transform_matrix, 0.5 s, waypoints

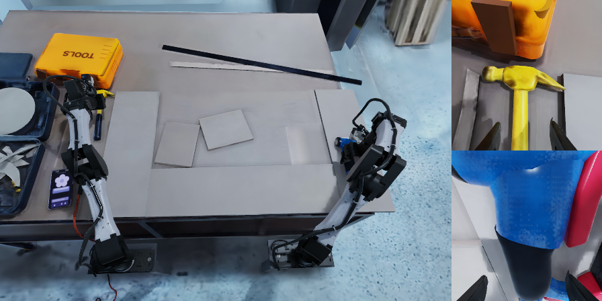R 337 -555 53, -10 11 -99, -11 -99 -9, 75. L 669 517 55, 72 7 -69, 9 -100 0, 47. Camera -88 -24 985, 46 -3 -89, -3 -100 1
right matrix: 0.989 -0.107 -0.103 0.337 -0.096 -0.990 0.105 -0.555 -0.113 -0.094 -0.989 0.053; gripper: 0.075
left matrix: 0.682 0.095 0.725 0.669 0.064 -0.996 0.070 0.517 0.728 -0.002 -0.685 0.055; gripper: 0.047

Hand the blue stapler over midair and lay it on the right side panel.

right matrix: 0.997 -0.066 -0.028 0.350 -0.066 -0.998 0.013 -0.563 -0.029 -0.011 -1.000 0.028
left matrix: 0.673 0.096 0.733 0.662 0.064 -0.995 0.072 0.519 0.737 -0.002 -0.676 0.075; gripper: 0.046
